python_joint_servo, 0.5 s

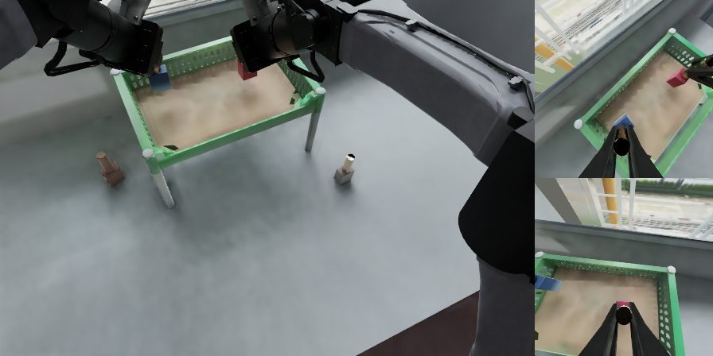R joints 29 120 112 -34 -1 -2, 510 -22 214, 63 38 -68, 51 -86 0, 16. L joints -20 112 109 -51 3 2, 476 124 225, 53 -25 -81, -41 -91 2, 14. Camera 21 -6 629, 50 -6 -86, -7 -100 3
right.servo_j([0.510, 2.099, 1.954, -0.588, -0.012, -0.028])
right.gripper.move(0.016)
left.servo_j([-0.356, 1.948, 1.905, -0.886, 0.057, 0.031])
left.gripper.move(0.014)

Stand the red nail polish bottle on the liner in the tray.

right.servo_j([0.512, 2.094, 1.848, -0.460, -0.003, -0.018])
right.gripper.move(0.000)
left.servo_j([-0.379, 1.973, 1.833, -0.790, 0.010, -0.002])
left.gripper.move(0.000)
